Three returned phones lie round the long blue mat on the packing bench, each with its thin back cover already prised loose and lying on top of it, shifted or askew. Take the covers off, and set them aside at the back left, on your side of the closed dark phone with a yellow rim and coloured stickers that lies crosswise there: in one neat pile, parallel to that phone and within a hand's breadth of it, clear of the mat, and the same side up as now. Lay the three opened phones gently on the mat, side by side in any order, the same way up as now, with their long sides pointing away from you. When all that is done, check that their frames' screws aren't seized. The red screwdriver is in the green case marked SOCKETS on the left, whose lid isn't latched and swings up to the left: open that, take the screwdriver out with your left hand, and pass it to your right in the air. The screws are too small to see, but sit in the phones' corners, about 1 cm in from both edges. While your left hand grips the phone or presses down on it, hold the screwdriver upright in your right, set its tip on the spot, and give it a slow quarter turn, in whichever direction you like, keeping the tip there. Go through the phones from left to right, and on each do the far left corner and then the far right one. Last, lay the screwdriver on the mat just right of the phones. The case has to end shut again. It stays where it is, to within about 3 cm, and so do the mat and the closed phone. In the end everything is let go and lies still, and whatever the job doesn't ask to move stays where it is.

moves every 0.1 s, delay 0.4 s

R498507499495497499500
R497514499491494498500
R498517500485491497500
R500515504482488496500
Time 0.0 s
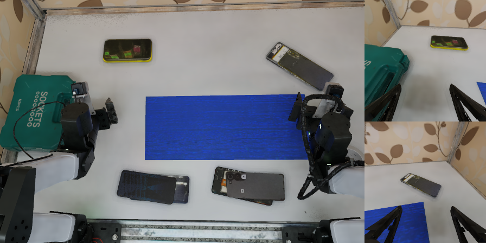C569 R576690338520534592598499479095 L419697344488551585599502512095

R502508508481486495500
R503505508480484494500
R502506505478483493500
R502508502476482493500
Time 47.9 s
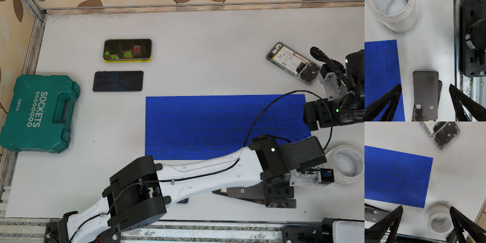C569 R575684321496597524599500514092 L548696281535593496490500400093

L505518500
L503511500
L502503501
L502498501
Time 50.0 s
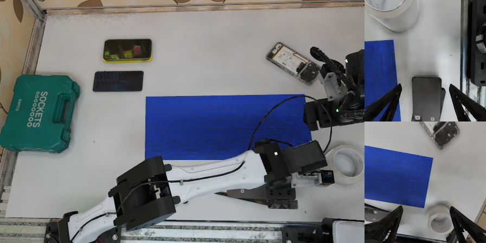C569 R575684321496597524599500514092 L550701281536593498492501400093

L500520500
L499518500
L499516499
L500514500
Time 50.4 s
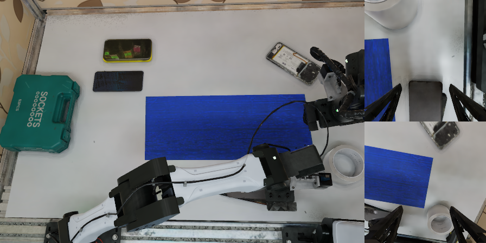C569 R575684321496597524599500514092 L550705280536593498493501400093

L500513500
L500513499
L499513499
L499511499
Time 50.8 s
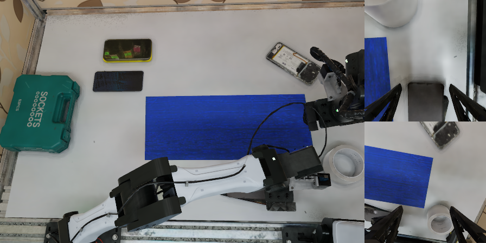C569 R575684321496597524599500514092 L550707280537593498493501400093

L498508499
L499503500
hold
hold
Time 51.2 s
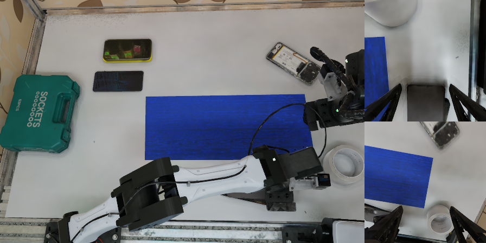C569 R575684321496597524599500514092 L551709280536593498493501400093

L499501500499500501495
L499501500499500501495
L499501500500500501492
L499500500500500501492
L499500500500500501492
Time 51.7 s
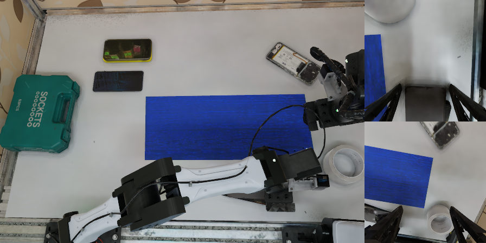C569 R575684321496597524599500514092 L551710280536593498493501400093

L499500501500500501492
L499500501500500501492
L499500501500500501492
L500500501500500501492
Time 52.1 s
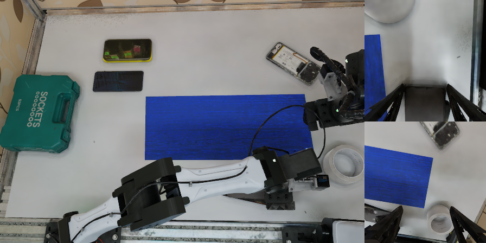C569 R575684321496597524599500514092 L551710280536593498493500400082

L500500500500500500492
L500500500500500500495
L500500500500500500495
L500500500500500500506
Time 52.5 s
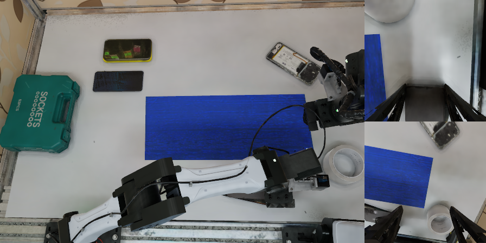C569 R575684321496597524599500514092 L550710280535594498493500400073

hold
hold
hold
L498498500
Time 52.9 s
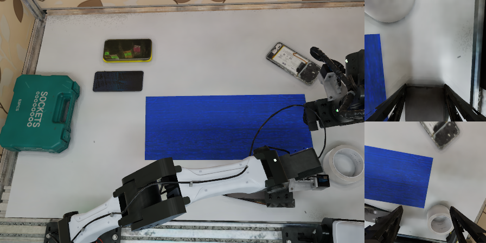C569 R575684321496597524599500514092 L550710280535594498493500400072

L495496499499500502500
L493488498499501503500
L492481497499502503500
L485464509499503500500
L481448523501504495500
L465444539501503493500
L451441552502502491500
L441453556502502492500
L439468553502504494500
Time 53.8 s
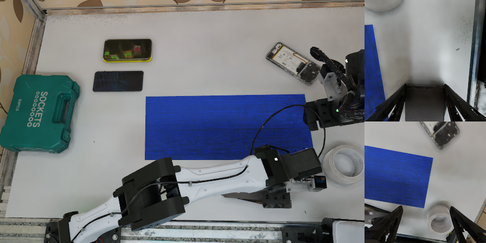C569 R575684321496597524599500514092 L547710280529596496492499400072

L440479548501505495500
L441483546501506495500
L441481546501506494500
L441478547502507493500
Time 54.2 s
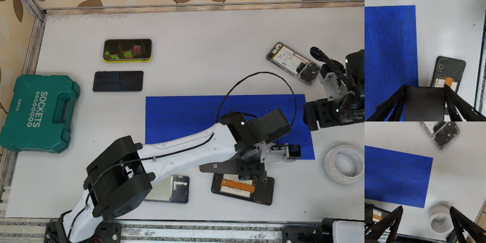C569 R575684321496597524599500514092 L530699298530595498495499400072

L441477546502507493500
L440479544502507494500
L440480542501507495500
L440480541501507495500
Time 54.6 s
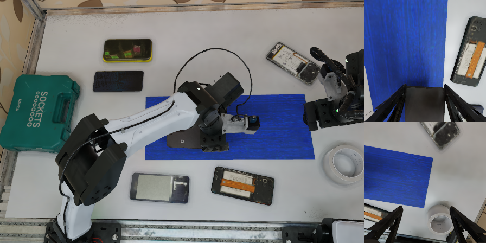C569 R575684321496597524599500514092 L508700316529596496496497400072

L443480544501506495500
L444486545501506495500
L444494544499506496500
L444497542498505497500
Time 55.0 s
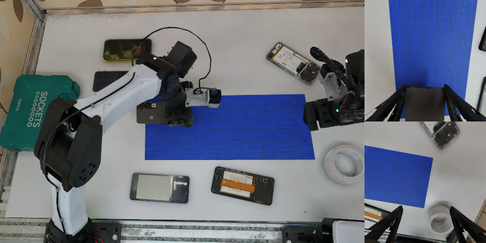C569 R575684321496597524599500514092 L487698334530595497497497400072

L451499541500505496500
L458500539502504496500
L472507527502504495500
L483513519502503495500
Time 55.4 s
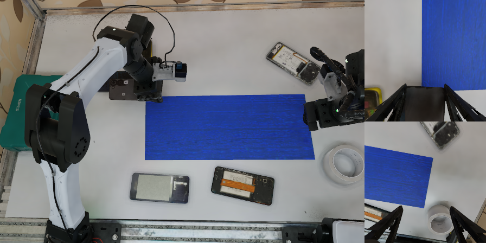C569 R575684321496597524599500514092 L466696353531595499498499400072

L494512505500503496500
L501508501500503496500
L505499501501502496500
L506496500501502496500
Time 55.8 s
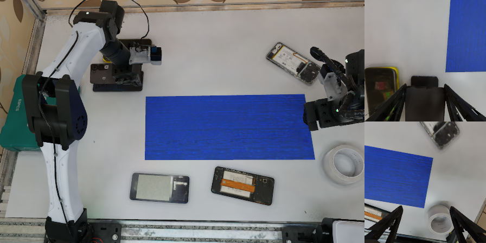C569 R575684321496597524599500514092 L451700368531595500498501400072

L506495499501501496500
L506495499501501496500
L506495499501501496500
L505495498500501496500
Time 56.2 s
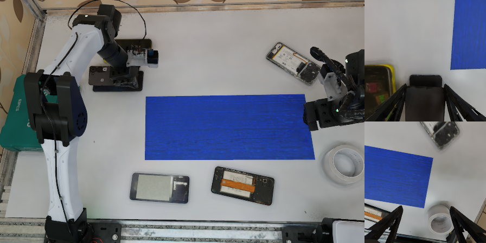C569 R575684321496597524599500514092 L449705368531595499497500400072

L505495498500501496500
L504495499501501497500
L503496499
L501495500
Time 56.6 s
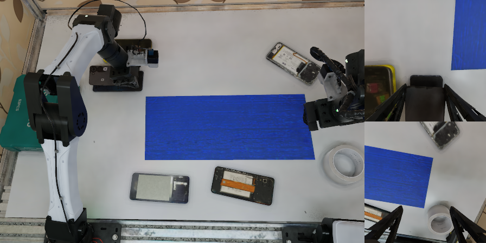C569 R575684321496597524599500514092 L449705368532595499497500400072

L500493502
L500493503
L500493503
L500496506502498500500
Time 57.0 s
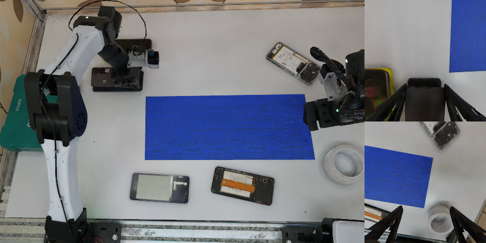C569 R575684321496597524599500514092 L451705367534594497496499400072

L500498508503496500500
L500498508503496500500
L500501506502496500500
L500504502500497500500
L500504500
L499505499
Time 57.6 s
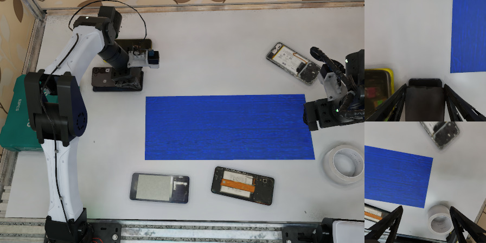C569 R575684321496597524599500514092 L451705368535594499496500400072

L499507498
L499506497
L500503499
hold
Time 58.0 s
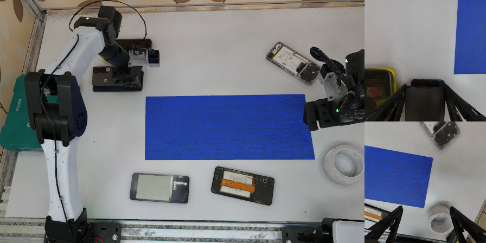C569 R575684321496597524599500514092 L451706369535594501497502400072

hold
L499499501499498500522
L499499500499498500522
L500499500499498500514
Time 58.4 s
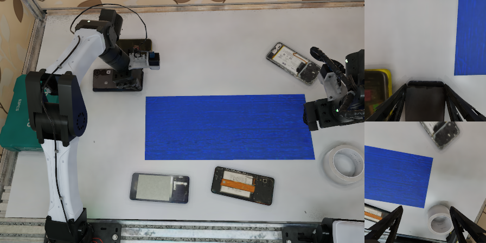C569 R575684321496597524599500514092 L451708368535594500498501400072

hold
hold
hold
hold
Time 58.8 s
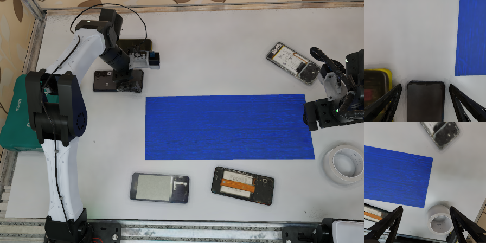C569 R575684321496597524599500514092 L451708369535594500498501400093

hold
hold
hold
hold
